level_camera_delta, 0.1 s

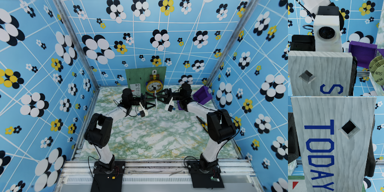R 83 616 506, -100 -1 0, 1 -100 0, 45. L 57 627 470, 100 0 -3, 0 100 -3, 79. Camera 893, -1 77 64, 100 2 0

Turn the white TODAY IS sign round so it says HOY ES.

R500500500500500500455 L501489507504498499501
